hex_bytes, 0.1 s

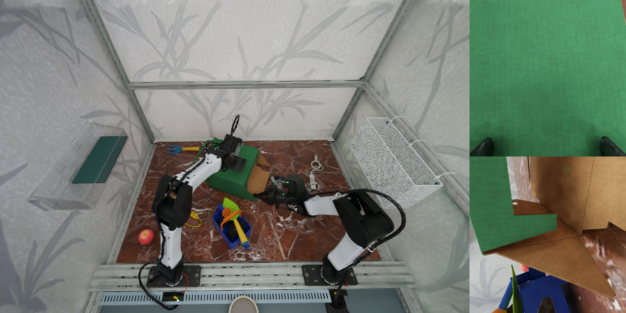R 106 799 438, -89 38 27, 36 93 -12, 0. L -4 743 589, 25 81 53, 91 0 -42, 83. Camera 882, 0 76 65, 100 1 0

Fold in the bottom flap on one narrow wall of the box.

7C182A8537F880C80FFFF7FE7FC7FF800800800189
